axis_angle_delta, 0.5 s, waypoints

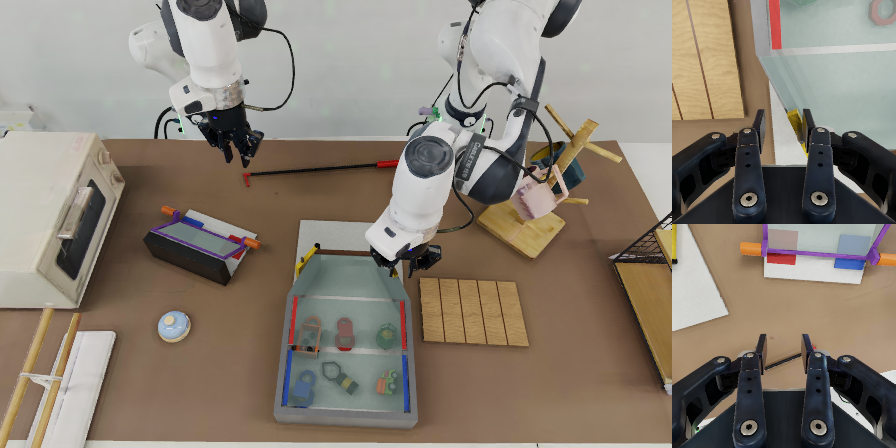R 411 -209 210, 0 -1 -100, -33 -94 1, 35. L 625 138 102, -1 2 -100, -10 -100 -2, 35. Camera 1060 -9 886, -58 1 -82, 1 100 1

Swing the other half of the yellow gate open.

right position: 0.0 0.0 0.0; rotation: 0.50 -0.56 0.66 0.6; gripper: 3.5
left position: -1.9 1.4 0.2; rotation: -0.10 -0.06 0.99 10.6; gripper: 3.5
